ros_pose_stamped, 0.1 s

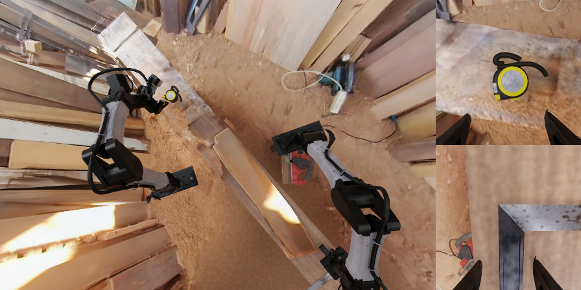R -500 -236 15, -27 -10 -96, -34 94 0, 53. L 389 229 82, 26 -46 -85, -86 -51 1, 79. Camera 0 1 850, 12 6 -99, -33 -94 -10
right_pose: {position: {x: -0.5000, y: -0.2358, z: 0.0150}, orientation: {x: 0.170, y: -0.975, z: 0.027, w: 0.143}}
right_gripper: {position: 0.0528}
left_pose: {position: {x: 0.3887, y: 0.2288, z: 0.0819}, orientation: {x: 0.835, y: -0.476, z: 0.238, w: 0.142}}
left_gripper: {position: 0.0791}

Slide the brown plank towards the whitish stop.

right_pose: {position: {x: -0.5016, y: -0.2417, z: 0.0222}, orientation: {x: 0.186, y: -0.971, z: 0.031, w: 0.147}}
right_gripper: {position: 0.0536}
left_pose: {position: {x: 0.3886, y: 0.2289, z: 0.0821}, orientation: {x: 0.834, y: -0.477, z: 0.238, w: 0.142}}
left_gripper: {position: 0.0793}
